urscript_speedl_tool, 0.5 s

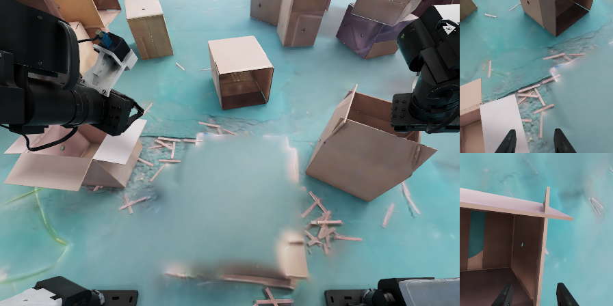R 389 315 276, 52 83 19, 82 -42 -40, 41. L -210 278 307, 18 70 69, 89 19 -42, 37. Camera 554, -1 82 57, 100 2 0

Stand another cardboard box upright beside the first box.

speedl(in_tool([0.000, 0.000, 0.000, -0.01, 0.00, 0.00]), a=5) # right
rq_move(146) # right
speedl(in_tool([0.000, 0.000, 0.000, 0.00, 0.00, 0.00]), a=5) # left
rq_move(153) # left
